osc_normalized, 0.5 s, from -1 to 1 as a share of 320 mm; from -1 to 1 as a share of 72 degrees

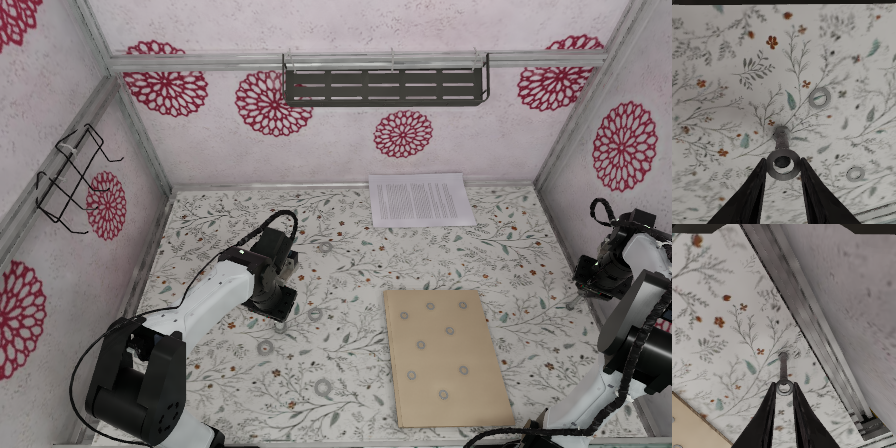R 331 -514 81, 16 -10 -98, -53 -85 0, 18. L 290 188 87, 19 -8 -98, -38 -93 1, 36. Camera -123 56 882, 64 0 -77, -1 -100 -1

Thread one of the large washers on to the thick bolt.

[-0.002, -0.001, -0.020, 0.006, 0.007, -0.002, 0.75, 0.001, 0.000, -0.023, 0.005, 0.015, -0.003, 0.37]
